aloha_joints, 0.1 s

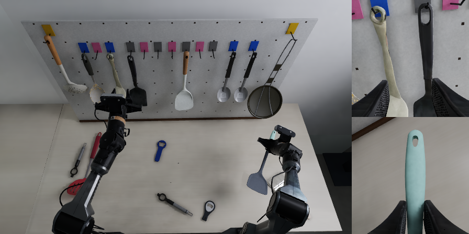R joints -26 92 -62 17 35 -10, 371 -451 164, 54 -7 -84, -42 -89 -19, 19. L joints -21 88 -85 65 23 -61, 468 196 458, 100 -2 -10, -2 -100 -8, 43. Camera -115 23 1181, 54 -3 -84, -4 -100 1
[-0.359, 1.528, -1.478, 1.129, 0.399, -1.069, 0.43, -0.462, 1.607, -1.077, 0.291, 0.614, -0.172, 0.19]

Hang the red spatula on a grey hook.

[-0.349, 1.378, -1.278, 0.895, 0.559, -0.773, 0.43, -0.362, 1.348, -0.858, 0.442, 0.418, -0.342, 0.00]
